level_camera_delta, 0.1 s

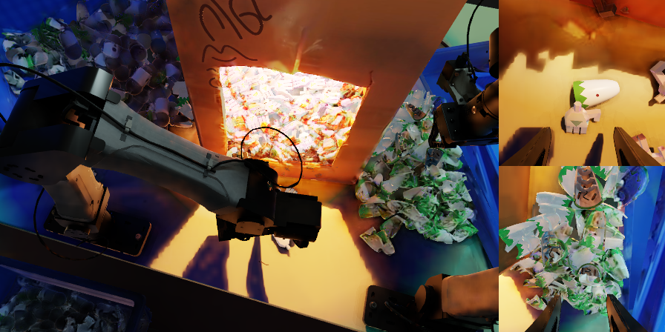R 351 574 324, -4 99 13, 99 3 11, 45. L -8 680 210, -4 97 25, 99 1 14, 60. Camera 717, 0 90 43, 100 0 0

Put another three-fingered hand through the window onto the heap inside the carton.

R500500500500500500501 L498513512503502501499
